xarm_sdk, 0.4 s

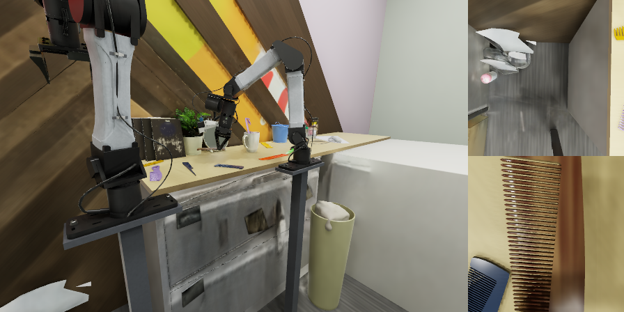R 279 -116 72, 15 20 -97, 80 -60 0, 34. L 273 358 309, 44 0 -90, 0 -100 0, 92. Camera -448 375 230, 77 -60 -22, -62 -79 -1
right.set_servo_cartesian([278.7, -115.6, 71.6, -180.0, -14.4, 53.1])
right.set_gripper_position(316)
left.set_servo_cartesian([273.2, 358.1, 308.7, 179.7, -26.2, 0.3])
left.set_gripper_position(850)

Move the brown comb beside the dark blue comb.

right.set_servo_cartesian([277.1, -182.4, 54.2, -180.1, -12.8, 38.8])
right.set_gripper_position(0)
left.set_servo_cartesian([273.4, 358.1, 309.0, 179.7, -26.3, 0.3])
